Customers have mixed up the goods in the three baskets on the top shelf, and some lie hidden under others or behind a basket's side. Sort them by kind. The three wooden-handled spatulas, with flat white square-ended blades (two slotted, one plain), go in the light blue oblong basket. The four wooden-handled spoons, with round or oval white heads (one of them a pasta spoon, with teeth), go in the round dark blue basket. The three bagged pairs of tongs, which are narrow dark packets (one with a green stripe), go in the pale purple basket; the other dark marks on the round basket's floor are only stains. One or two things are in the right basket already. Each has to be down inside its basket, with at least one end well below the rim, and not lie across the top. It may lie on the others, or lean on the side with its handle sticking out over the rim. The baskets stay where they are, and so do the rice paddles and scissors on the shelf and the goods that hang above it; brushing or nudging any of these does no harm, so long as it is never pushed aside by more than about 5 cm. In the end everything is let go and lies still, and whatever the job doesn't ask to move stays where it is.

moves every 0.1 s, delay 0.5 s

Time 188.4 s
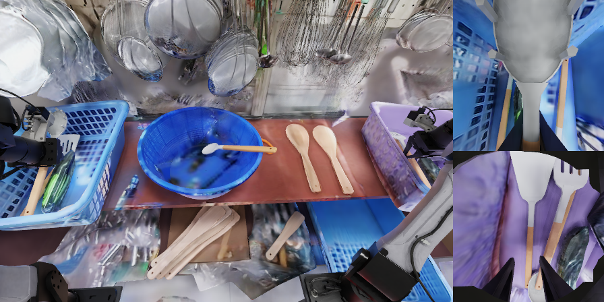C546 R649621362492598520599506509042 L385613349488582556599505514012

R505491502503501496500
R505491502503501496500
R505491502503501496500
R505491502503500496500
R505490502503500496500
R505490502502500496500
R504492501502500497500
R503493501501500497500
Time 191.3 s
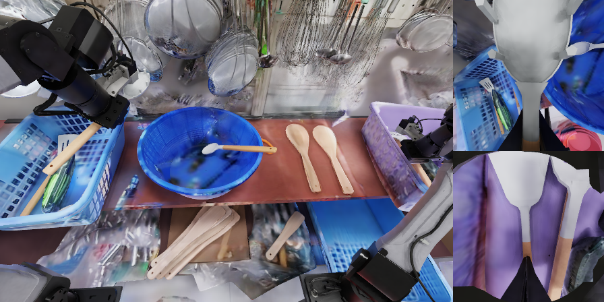C546 R651633366499597525600500501000 L440579349496587549592522468012

R498496497497499501500 L533580474465475498490
R498478494497499501500 L530588477468479498490
R498462490497499501500 L520584480473484500490
R497449487497499501500 L512578482476488501490
R499443489499498500500 L503561484481493502490
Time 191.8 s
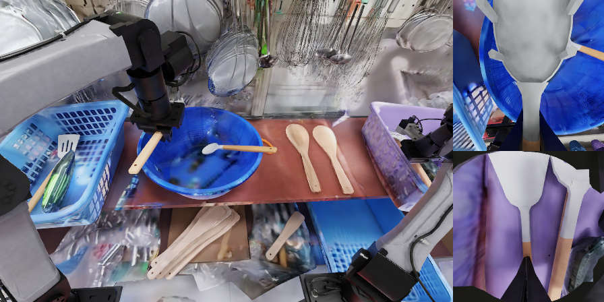C546 R651633366499597525600500501000 L466593345500599512600501493012

R501439492501498498500 L497548484484497503490
R501455493501498498500 L490534484487498504490
R499474491 L486526484488500505490
R494496491497498502500 L485513485490500505490
R494508495496499503500 L485503486492500506490
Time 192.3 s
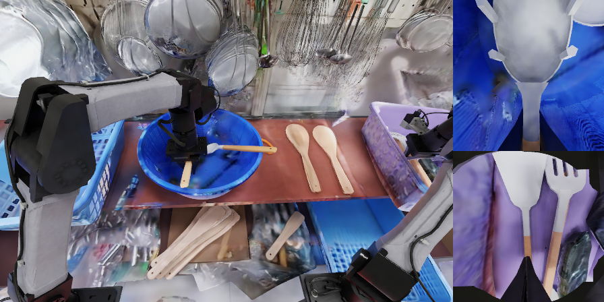C546 R651625366499597524600501501000 L478621341505598483599497511012

R495508497497499503500 L485503486492499506528
R496507497497499503500 L485503486492499506528
R497507496497499502500 L484503486492499506520
R496507496497499502500 L484503486492499506500
R496507496497499502500 L484504485492499506500
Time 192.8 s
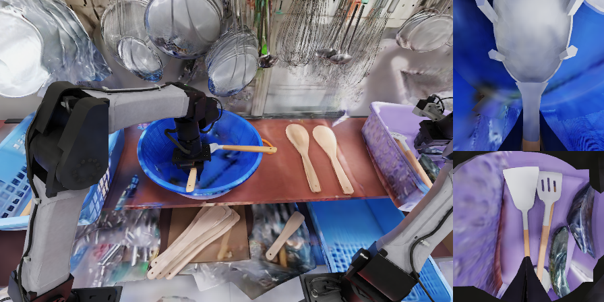C546 R652613366501597526600499501000 L480628342508597479599494511012

R497507496497499502500 L484504486492499506500
R497507496497499502500 L484504486492499506500
R497507496497499502500 L484504485492499506500
R497507496497499502500 L484503486492499506500
R497507496497499502500 L485503486492499506500
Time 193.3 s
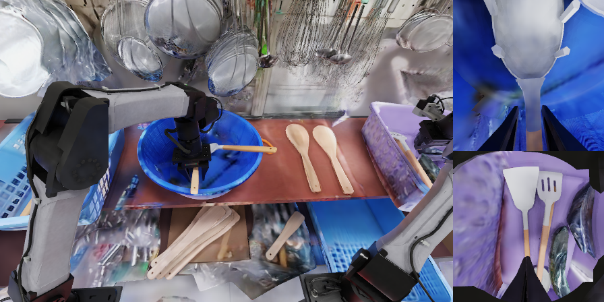C546 R652613366500597525600499501000 L480628342508598479599494511038

R497507496497499502500 L485503486492499506500
R497507496497499502500 L485503486492499506500
R498506497 L484504486492499506500
R499506498 L484504486492499506500
R500506499 L484504486492499506500
R500506500 L484504486492499506500
R500506500 L484504486492499506500
R500506500 L485504486492499506500
R501505499 L488504487493499505500
R501505500 L491504489495500504500
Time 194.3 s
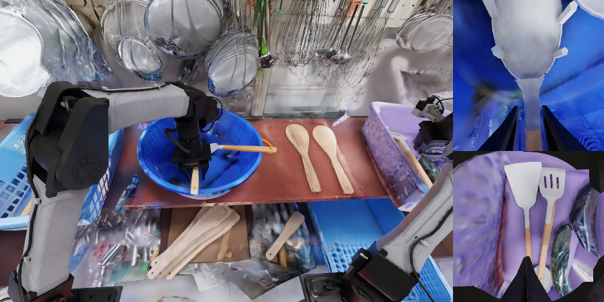C546 R651613365499597524600501501000 L481627342508598480599494510038

R500505500 L493504491496500504500
R500505500 L494505492496500504500
R501504500 L494505492496500503500
R501504500 L494505493496500503500
R501504500 L494505493496500503500
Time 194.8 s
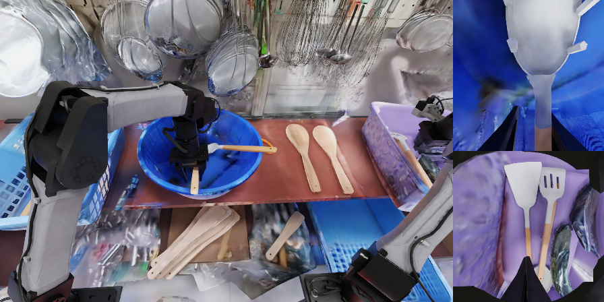C546 R651613365499597524600501501000 L478627340506597476599496511038

R501504501 L494505493496500503500
R500504501 L494505493496500503500
R500504501 L494505493496500503500
R501504500 L494505493496500503500
R501504500 L494505493496500503500
R501504500 L495505493497500503500
R501504501 L495505494497500503500
R501504501 L496505495497500502500
R500504501 L497504496498500502500
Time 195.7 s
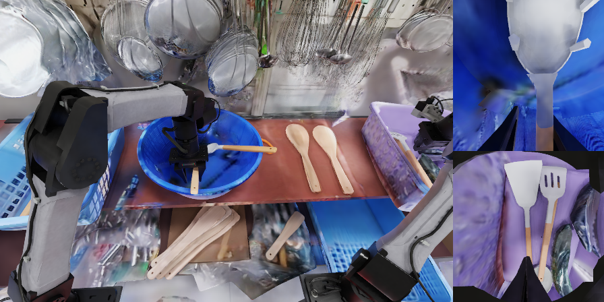C546 R651614365499597524600501501000 L478627340506597476599497511038

R501502501 L498504496
L498505497
L498504497
L498504497
L498504496
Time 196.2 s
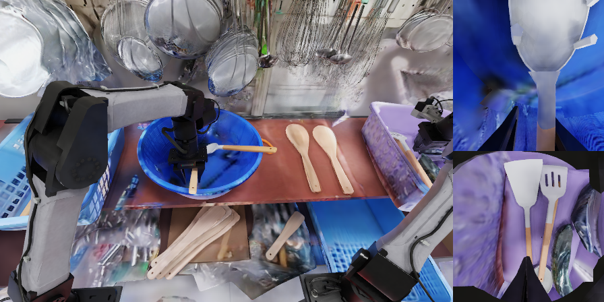C546 R651614364499597523600501501000 L477627339505597474599498511038

L498504497
L498504497
R501498501 L498504497
R501497501 L498504497
R501498501 L498504497
R503497503502500499540 L498504497
R505496504503500498540 L499504497
R504520504500500499525 L500502499
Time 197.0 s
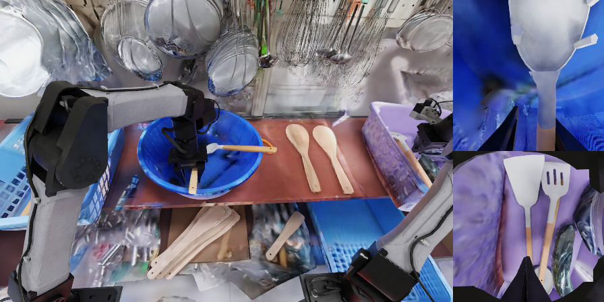C546 R651615364498597522600502502000 L477627339505597474599498511038

R503545504498500500500 L500501500
R502557504497500501500
R503560505
R504547508500501498500
R504535510502501497500
R504523511503501496500
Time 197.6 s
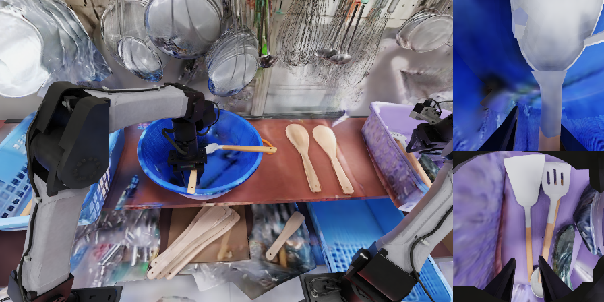C546 R650617364498598522600502502039 L477628338504596473599499511038

R502518510503501497500
R501519510503501498500
R501521509503501498500
R500523509503501498500
R500524509503501498500
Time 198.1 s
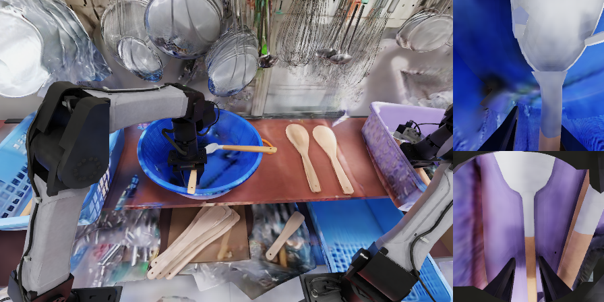C546 R650636363494599515600506501039 L477628338504596473599500511038

R500524509502501498500
R500524509
R502516512504500497500
R504508515506499496500
R504509515506500496500
R504509515506500496500
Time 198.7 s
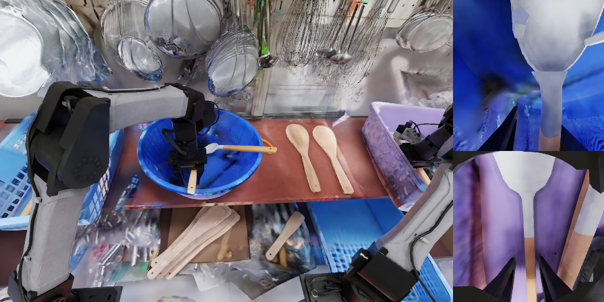C546 R650636363494599516600505502039 L477628338504596473599500511038

R503509513505500497500
R501509510504500498500
R499509509503500499500
R498509508
R498509507
R498509507
R498509507
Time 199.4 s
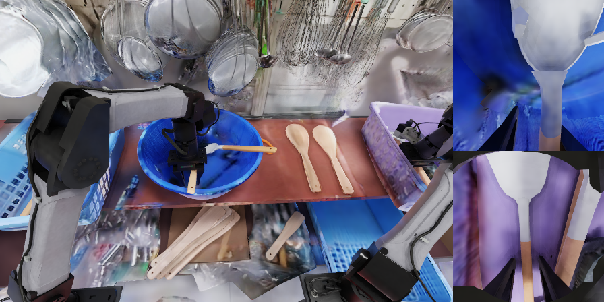C546 R651636364497598519600503502039 L477628338504596473599500511038

R498509507
R497509507
R497509506
R497509506
R497509506
R497509505
R497509505
R494512507502499501460
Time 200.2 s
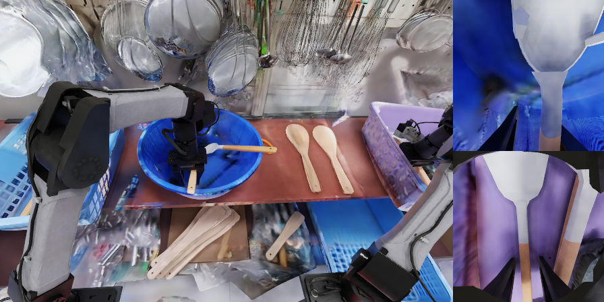C546 R652636365498598519600502502039 L477628338503596473599500511038

R492515508502499501460
R488499503500499503483
R485482499499500504485
R482463495499500504485
R481445493499500504485
R488430497502500501490
R496419502506501497490
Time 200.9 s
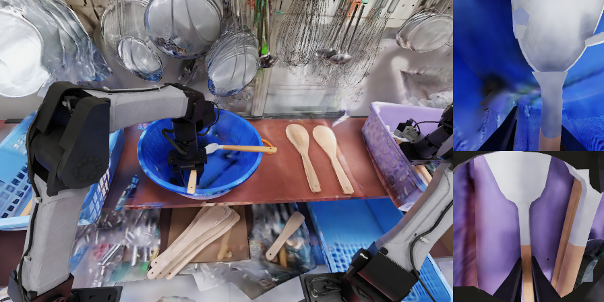C546 R652636366499598520600501502015 L477628338503596473599500511038

R496432502507501496490
R494449499506501498490
R492467496503501499490
R495476497
R497477499503501499490
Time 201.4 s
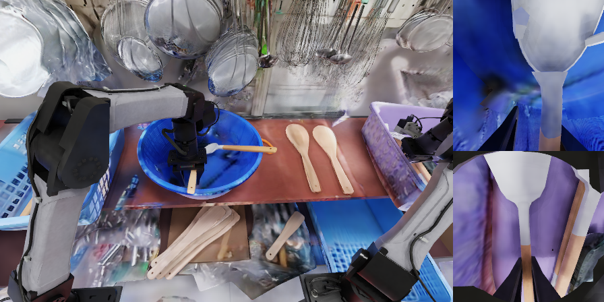C546 R650629365495599516600504503015 L477628338503596473599500511038

R498476500504501498490
R498476501504501498490
R498476501504501498490
R498476501504501498490
R498476501504501498490
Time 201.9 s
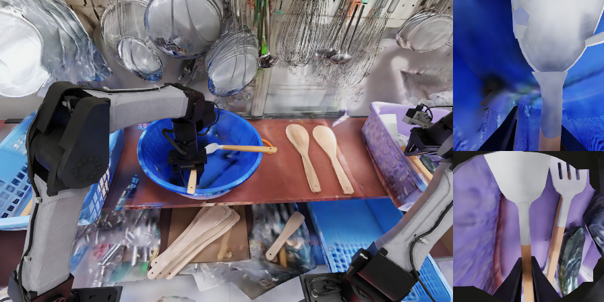C546 R649621365496598518600503503015 L477628338503596473599500511038

R498476501504501498490
R498476501504501498490
R499476502504501498490
R500478502505501498490
R500484503504501498490
R499493502
R499497501
R499498501
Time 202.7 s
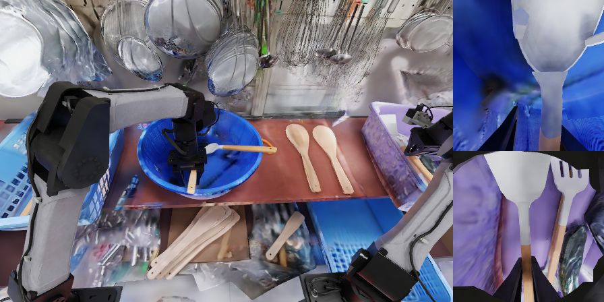C546 R649619364496598517600503503015 L477628338503596473599500511038

R499498501
R499498501
R499498501
R499498501
R499499501
hold
R499501501
R499503501
R499503501
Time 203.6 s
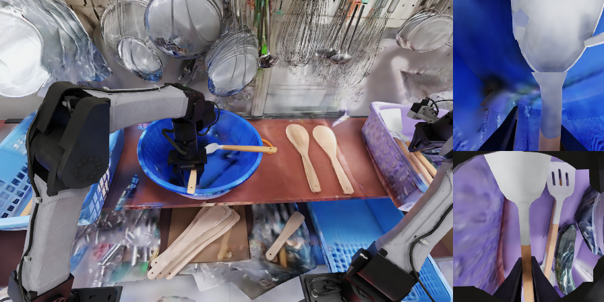C546 R649615364499598520600501503015 L477628338503596473599500511038

R490482493501503507490 L515486512508494491500
R482462486501506512490 L530472525516489482500
R474440480505508514490 L526450532521487473518
R469427476508510513490 L519424535525488465518
R453440466507511516490 L506405531527491460510
R440455462505511518490 L497398526527493458500
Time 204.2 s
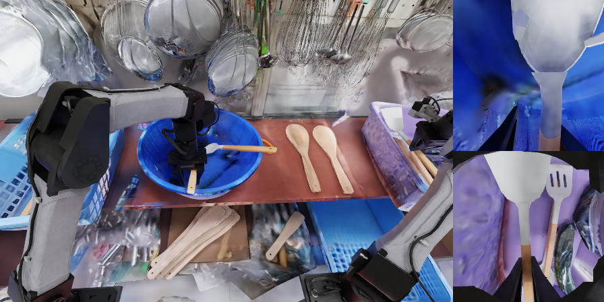C546 R649614364499598521600501502015 L477628339504596473599499512038

R427474465504509520490 L496402515524495457500
R423486472504507521490 L499406507523497456500
R423494479504505522490 L506411498522498456500
R420496485504503522490 L510412492522498455500
R420497491504502523490 L520416482522500455500
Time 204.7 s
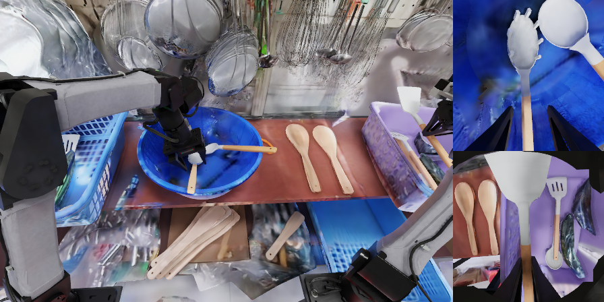C546 R639591358491595530599512493015 L479613347533594495592469522055

R421497494505501523490 L526419474522501455500
R421497499505500524490 L530428469522502458500
R421497501505500525490 L531433468521501460500
R420495506505499527490 L531437470522500463500
R420493508504499528490 L527440473522497465500
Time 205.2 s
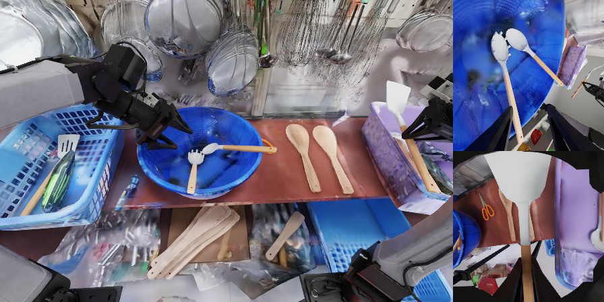C546 R607583344472589536593534487015 L475589345570569517565428523056

R418489511504497530490 L522440473521497467500
R417487513504497531490 L517441471520497468500
R417482513504495532490 L509444475518498473500
R417479513504495533490 L502450479516498478500
R423475513504494532490 L498453488515498483500
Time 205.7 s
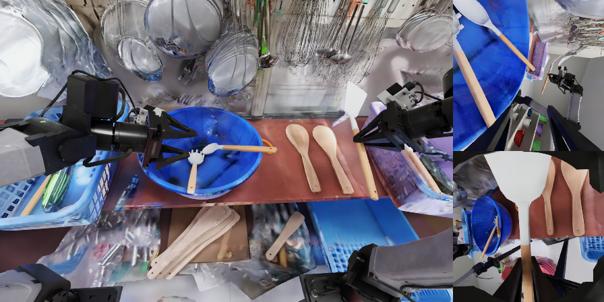C546 R573582339448577537581559491015 L483581332590535527531407517056

R428473513504494531490 L497458493514499487500
R436470513505494529490 L498467495511500491500
R440469512505494527490 L498476494509502494500
R444473516505497525490 L498477494509502495500
R447478520505500523490 L498477494509501495500
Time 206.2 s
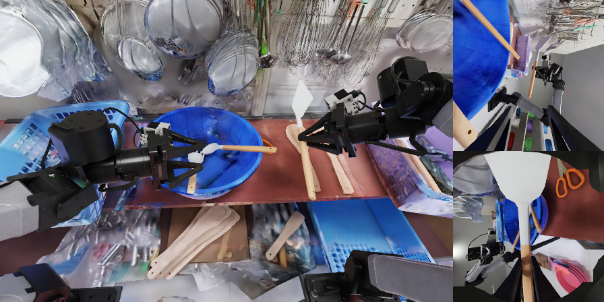C546 R539579337422555531557582497015 L489577321595512530509401512056

R450478517505501524490 L499477494509501495500
R452477514504501524490 L498477494509501495500
R455475509505501523490 L498477494509501495500
R457473506506501523490 L498477494509501495500
R465482505505502517490 L498477494509501495500
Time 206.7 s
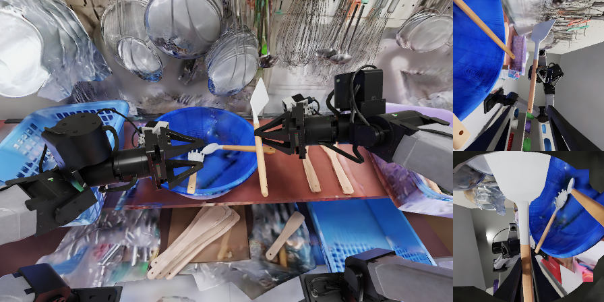C546 R512574335406527520527596498015 L488575321595509530506401510056

R473492504503501512490 L498477494509501495500
R485495508504503508490 L498477494509502495500
R492496511505504506490 L498478495509501495500
R496495510505504504490 L499482497508501496500
R497494509505503503490 L500485497506501497500
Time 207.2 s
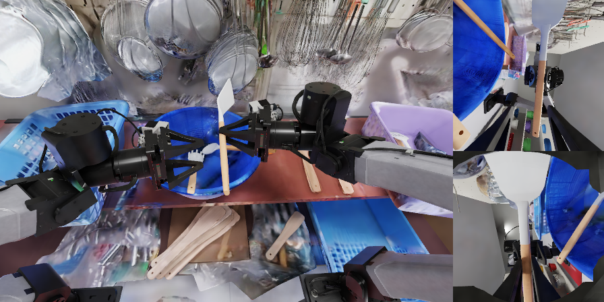C546 R496572332401509514508599494015 L488575321595509530506401510056

R497495508505503502490 L499486498506501497500
R497496508505503502490 L499486498506501497500
R497496508505503502490 L499486498506501497500
R497496509505503502490 L500486497506501497500
R497495509505503502490 L500486497506501497500
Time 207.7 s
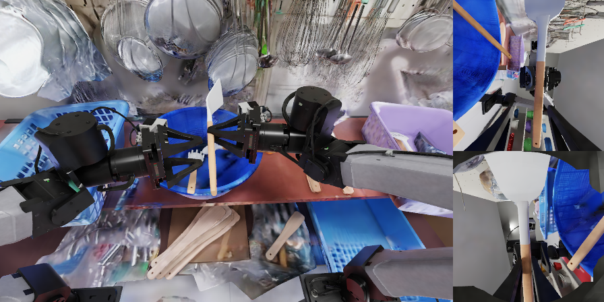C546 R491571331401503512502600492015 L488573320595506531504400508056

R497496509505503502490 L500488497506501497500
R497496508505503502490 L500489498505501497500
R497496508505503502490 L500490498505501498500
R497496509505503502490 L500491498504501498500
R497495509505503502490 L500492498504501498500
R497495508505503502490 L500492498504501498500
R497495509505503502490 L500492498504501498500
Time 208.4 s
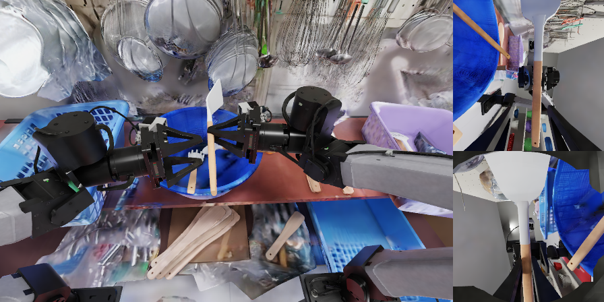C546 R491571331401503512502600492015 L488572320595505531503400506056

R497496508505503502490 L500493498503501498500
R497495508505503502490 L500493498503501499500
R497496509505503502490 L500494498503501499500
R497496509505503502490 L500495498
R497495508505503502490 L500494498
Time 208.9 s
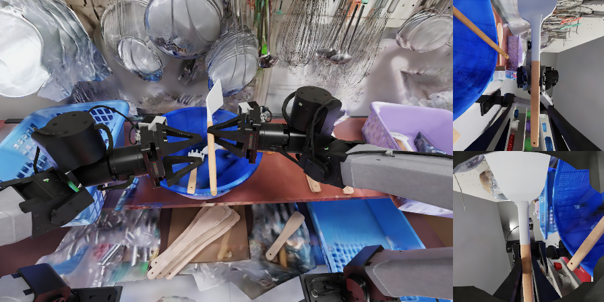C546 R491571331401503512502600492015 L488571320595504531503400505056

R497496508505503502490 L500494498
R497496509505503502490 L500495497
R497495509505503502490 L500494497
R497496508505503502490 L500494498
R497495509505503502490 L500494498
R497495508505503502490 L500495498
R497496509505503502490 L500495498
R497496509505503502490 L500495498
R497495508505503502490 L510487506504498498500
R497495508505503502490 L521480514506495497500
R497496509505503502490 L528480516506495497500
R497496509505503502490 L528480517506496497500
R497496508505503502490 L518482513505496497500
R497495509505503502490 L512485510505497498500
R497496509505503502490 L507485507505498498460
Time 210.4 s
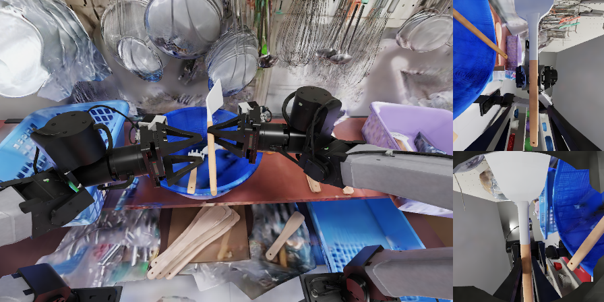C546 R491571331401503512502600492015 L489571320595503530502400504056

R497496508505503502490 L505486506505498498460
R497496508505503502490 L504486505504498498464
R497495509505503502490 L504488505504498498483
R497495508505503502490 L504488505504498498485
R497496508505503502490 L504488505504498498485
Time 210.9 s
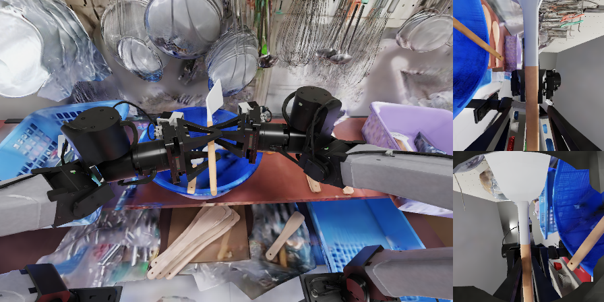C546 R491571331401503512502600492015 L497570322595503531502400504046

R497496508505503502490 L504488505504498498485
R497495508505503502532 L504488505504498498490
R497496508505503502532 L504488505504498498490
R497495508505503502525 L503488504504499498490
R497496508505503502500 L499489502504499498490
R496495508505503502500 L498492501503500499490
R496496508505503502500 L499495500
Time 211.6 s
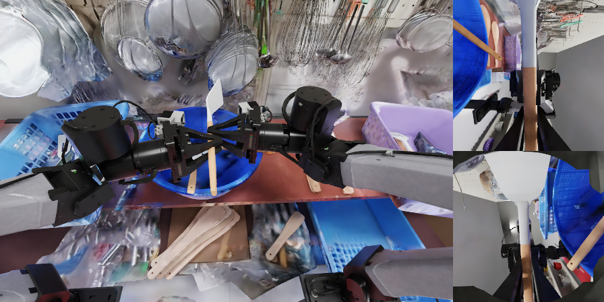C546 R491571331401503512502600492018 L498570323595503531502400504016

R497495508505503502500 L499495499
R518508503503500493500 L476513482495503508490
R539520498501498484500 L452530465488506516490
R556523504502500480500 L435523461486503519490
R560524509504501478500 L431519465485500520490
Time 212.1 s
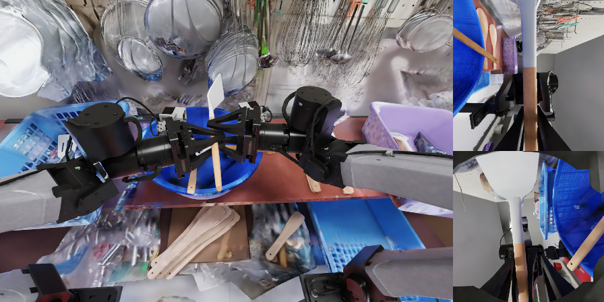C546 R491571331401503512502600492046 L499568324594501533501400502016

R557527515503501478493 L439523472482499521490
R555532517501500477493 L442523476480498521490
R557529515501500478500 L442526480478498519490
R559526514502499478500 L442528482477498518490
R568526513503499475500 L442529484478498517490
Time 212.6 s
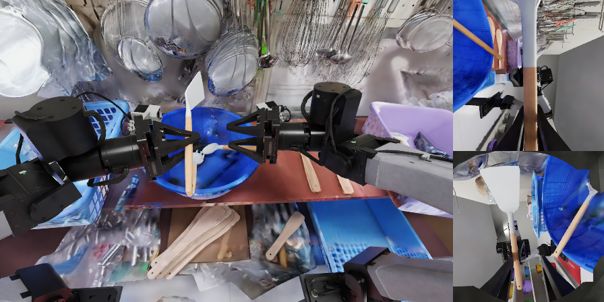C546 R504573332402515516514599493046 L485565319593508536508400502016

R575525514503499472500 L443529485479498515490
R581524514503499470500 L437538489479497518490
R583524513502498470500 L432542490480496521490
R584522511501497472500 L431545493483498522490
R585521511500496473500 L432548496485499523490
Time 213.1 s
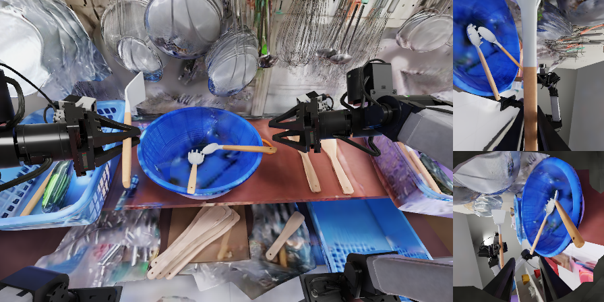C546 R529577342412539526539592494040 L458564321580533550530406516016

R587522510498496474500 L432549502490502525490
R588522510498496475500 L430549510493504527490
R588524509497496476500 L432557508493507528490
R589525509497496476500 L433564507494509528490
R590527509496495477500 L437562504495512531490
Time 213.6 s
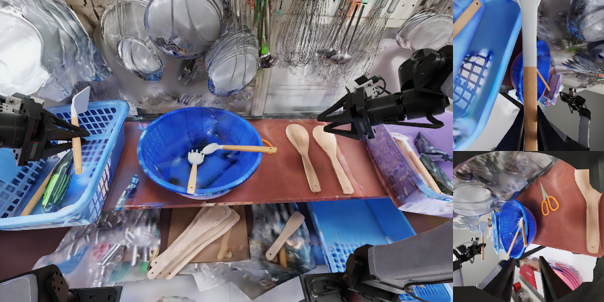C546 R562579351432563537566575496040 L426576330556564553552424538016

R591529509496496477500 L439562501495515532490
R596532513498496476500 L445555499496517533490
R600535517499497474500 L448550497497517533490
R602539519499498474500 L455544494498517532490
R602543520499499475500 L459541493498517532490
